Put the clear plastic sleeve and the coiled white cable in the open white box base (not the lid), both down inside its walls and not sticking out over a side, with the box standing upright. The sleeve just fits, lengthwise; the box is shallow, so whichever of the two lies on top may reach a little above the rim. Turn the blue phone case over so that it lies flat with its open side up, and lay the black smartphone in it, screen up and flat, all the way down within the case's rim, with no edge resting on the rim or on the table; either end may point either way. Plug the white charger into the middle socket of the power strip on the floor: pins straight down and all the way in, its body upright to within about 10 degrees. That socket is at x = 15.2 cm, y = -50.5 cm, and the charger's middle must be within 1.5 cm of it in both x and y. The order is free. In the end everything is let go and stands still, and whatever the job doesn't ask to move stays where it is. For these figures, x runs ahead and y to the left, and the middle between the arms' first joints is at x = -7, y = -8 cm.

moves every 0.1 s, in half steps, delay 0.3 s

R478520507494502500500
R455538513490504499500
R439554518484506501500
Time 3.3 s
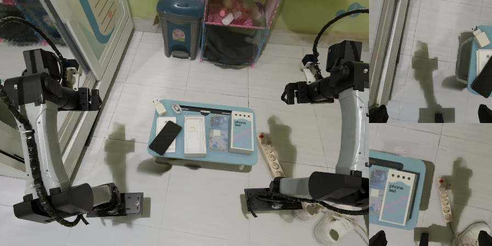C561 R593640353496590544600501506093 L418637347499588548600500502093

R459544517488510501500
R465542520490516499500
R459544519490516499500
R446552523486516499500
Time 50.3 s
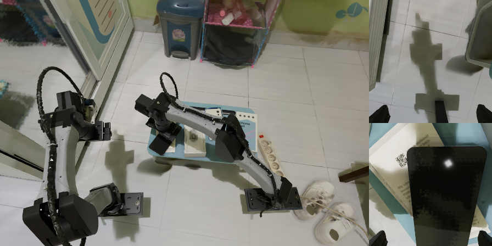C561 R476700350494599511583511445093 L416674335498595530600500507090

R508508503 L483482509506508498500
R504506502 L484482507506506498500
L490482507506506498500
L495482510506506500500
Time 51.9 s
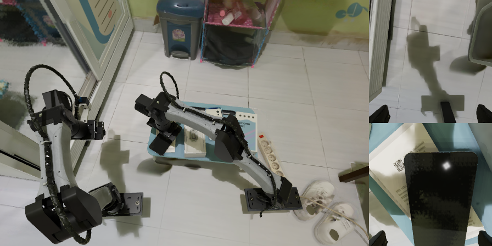C561 R477700350497599512583509445093 L412671336499595532600500502090

R501534490496498494500
R503538490496498494500
R503538490496498494500
R501528490496498494500
R499524492
R501524492
R503522492498498496500
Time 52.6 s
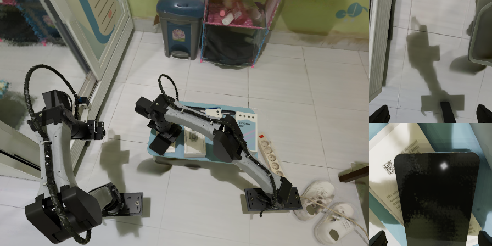C561 R477704350499599511583506445093 L412671336499595532600500502090

R502520494
R500512494
R500512494
R502512494
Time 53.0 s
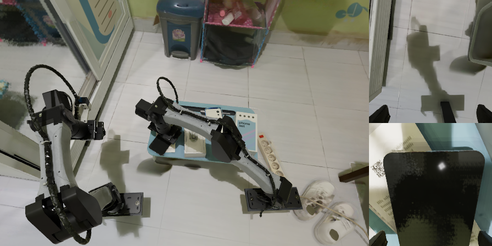C561 R478707349501600510583505445093 L412671336499595532600500502090

R500508494
R502508494
R502506496
R500504498
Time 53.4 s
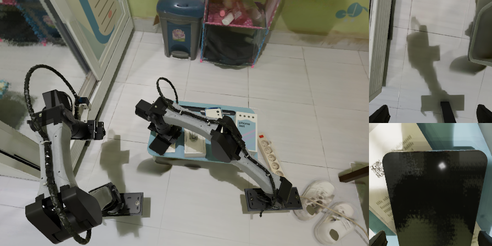C561 R477708349501600510583505445093 L412671336499595532600500502090

hold
hold
hold
R500498500498500498491
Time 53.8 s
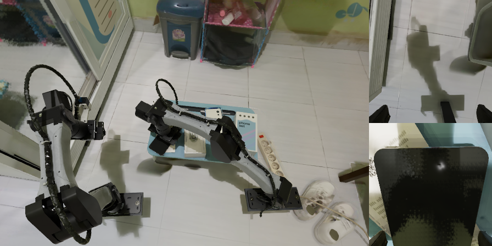C561 R478709349502600509584504445093 L412671336499595532600500502090

R498498500498498496491
R498498498498498496494
R504500496496498494500
R508500495
R506500496
R506500496
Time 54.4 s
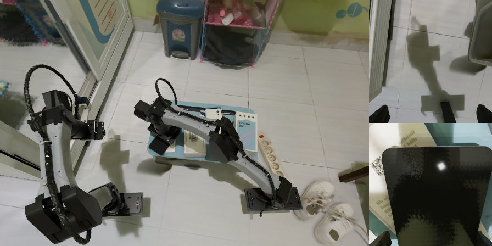C561 R477709349502600509584504445084 L412671336499595532600500502090

R506500498
R504500498
hold
hold
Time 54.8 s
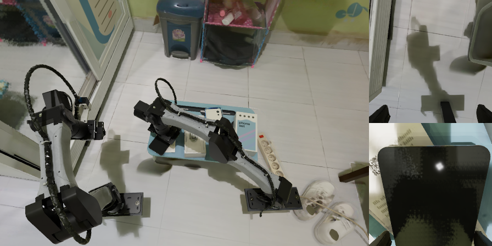C561 R477709348504600509584502445084 L412671336499595532600500502090

hold
hold
R498500502500502502481
R498500500500502502481
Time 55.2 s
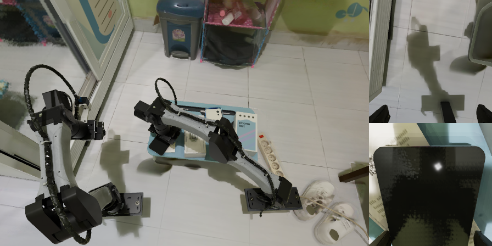C561 R478709348504600508584501446084 L412671336499595532600500502090

R500500500500502500489
R498500500500502500489
R500500500500502500489
R498480502502500504490
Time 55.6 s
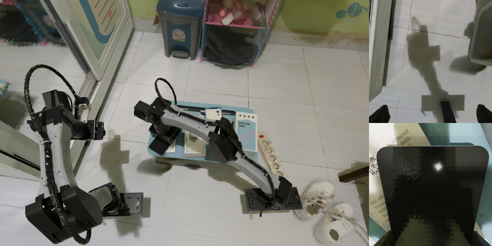C561 R477709348504600508584501446077 L412671336499595532600500502090

R498458502503496508490
R498424504507492514490
R496388506511488521490
R511362511512480525490
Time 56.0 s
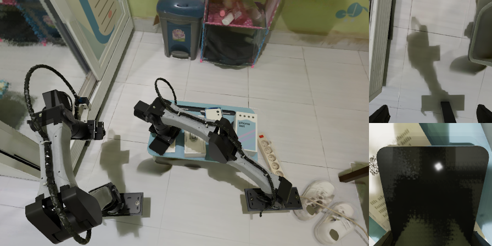C561 R477709348504600508584501446077 L412671336499595532600500502090

R525344518514474531490
R553372523510472525490
R566408534507472520490
R572444539505472514490
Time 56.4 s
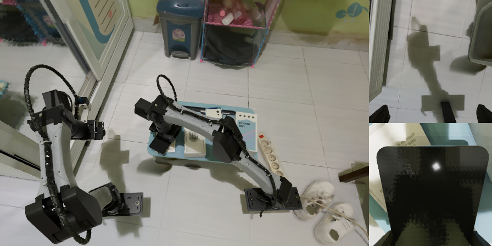C561 R479701348501600510587504451077 L412671336499595532600500502090

R570466533503470512490
R566464528505466512490
R562454526507466516490
R560446530507466516490
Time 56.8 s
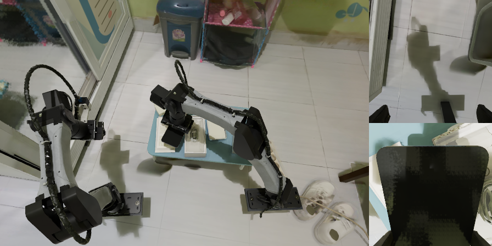C561 R495693352498600509592505462077 L412671336499595532600500502090

R564448530507466516490
R566454530507466514490
R571460525505466512490
R571460525507464512490
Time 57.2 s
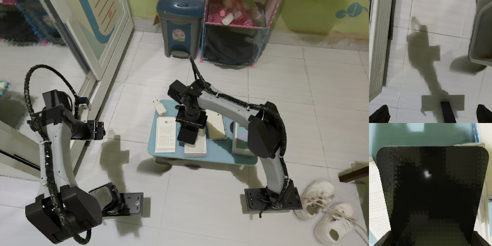C561 R507692355497600506596505473077 L412671336499595532600500502090

R571460525507464512490
R571464525507464512490
R571468525507464512490
R567474522507466512490
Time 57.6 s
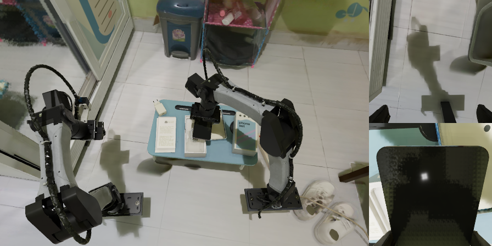C561 R521691358496600503599504486077 L412671336499595532600500502090

R541498515507472512490
R515514511509480513490
R497524508509484513490
R487508511511490515490
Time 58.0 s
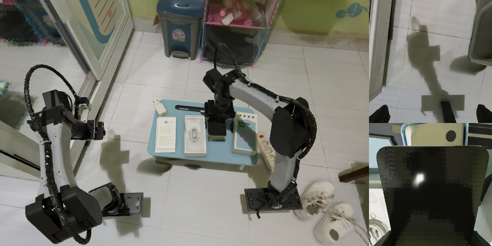C561 R535692362496600501600504498077 L412671336499595532600500502090

R481502515511492515490
R481502515511494515490
R483506511509496513490
R487508509507498512490
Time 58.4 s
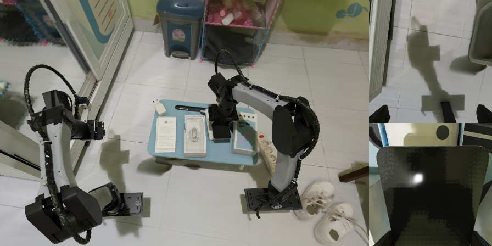C561 R538698361496600500600504504077 L412671336499595532600500502090

R485504509507498510490
R485504509507498510490
R487506509505498510490
R488508507505498510490
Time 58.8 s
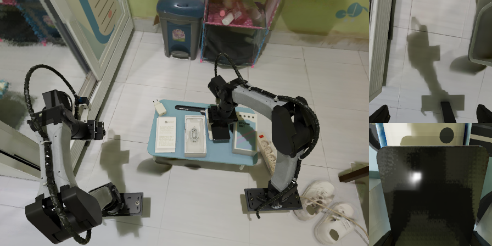C561 R538701361495600502600505505077 L412671336499595532600500502090

R488506505503498510490
R488502505503498508490
R488498507503498508490
R488494505503498508490
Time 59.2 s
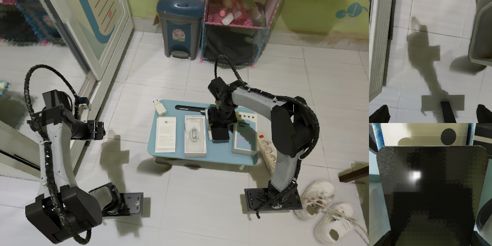C561 R537704362494600503600505505077 L412671336499595532600500502090

R490494505503498508490
R490494503503498508490
R490494503503498508490
R490494503501498508490
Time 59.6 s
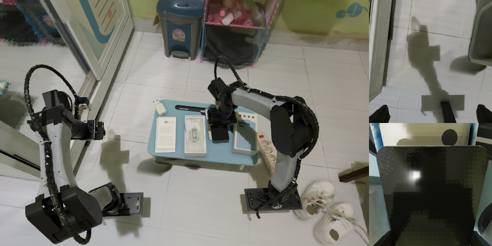C561 R537704362494600503600506505077 L412671336499595532600500502090

R492490503502498506490
R496490504
R498492504
R500492504
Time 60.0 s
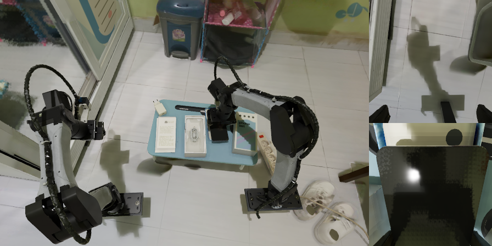C561 R536705362492600503600508506077 L412671336499595532600500502090

R500492504
R500492504
R500492504
R500492504
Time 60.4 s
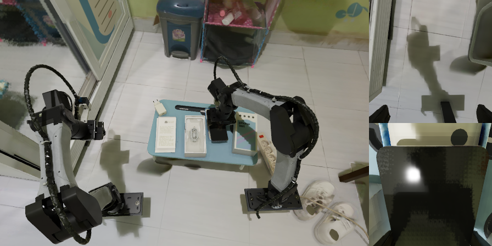C561 R536705362491600503599509507077 L412671336499595532600500502090

R500492504
R500492504
R500492504
R500494502
R500496502
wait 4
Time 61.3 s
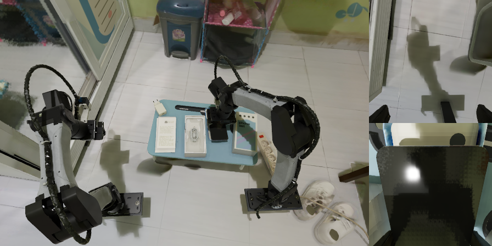C561 R536704362490599504599509507077 L412671336499595532600500502090

R497506508
R495510514
R493514514
R495522512498500500490
R497532508
R497538510
R496536508
